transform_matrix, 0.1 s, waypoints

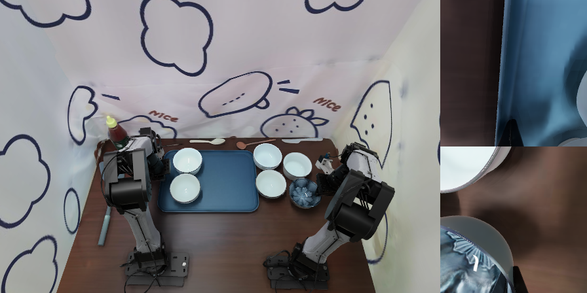R 242 -329 72, -1 23 -97, 0 -97 -23, 7. L 313 254 16, 1 -18 -98, 14 -97 18, 0. Camera -156 43 925, 57 -1 -82, 2 -100 2
right matrix: 1.000 0.001 -0.015 0.242 0.005 -0.973 0.230 -0.329 -0.014 -0.230 -0.973 0.072; gripper: 0.007
left matrix: 0.990 0.143 0.013 0.313 0.143 -0.974 -0.176 0.254 -0.013 0.176 -0.984 0.016; gripper: 0.000

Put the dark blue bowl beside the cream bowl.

right matrix: 1.000 0.005 -0.016 0.240 0.009 -0.965 0.260 -0.325 -0.015 -0.261 -0.965 0.074; gripper: 0.000
left matrix: 0.988 0.155 0.006 0.313 0.154 -0.979 -0.137 0.256 -0.016 0.136 -0.991 0.007; gripper: 0.001
